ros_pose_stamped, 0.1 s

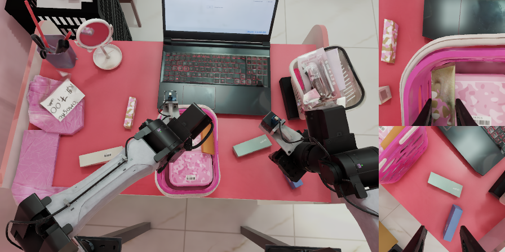R 276 -204 183, 26 27 -93, 73 -69 0, 44. L 331 67 112, 38 9 -92, 6 -100 -8, 30. Camera 144 -8 844, 27 4 -96, 4 -100 -3
right_pose: {position: {x: 0.2764, y: -0.2039, z: 0.1826}, orientation: {x: -0.902, y: -0.388, z: -0.176, w: 0.074}}
right_gripper: {position: 0.0444}
left_pose: {position: {x: 0.3313, y: 0.0673, z: 0.1117}, orientation: {x: -0.980, y: -0.023, z: -0.192, w: 0.044}}
left_gripper: {position: 0.0299}

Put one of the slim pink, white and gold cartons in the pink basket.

right_pose: {position: {x: 0.2844, y: -0.1977, z: 0.1625}, orientation: {x: -0.857, y: -0.480, z: -0.166, w: 0.091}}
right_gripper: {position: 0.0445}
left_pose: {position: {x: 0.3301, y: 0.0676, z: 0.1131}, orientation: {x: -0.980, y: -0.020, z: -0.193, w: 0.038}}
left_gripper: {position: 0.0408}
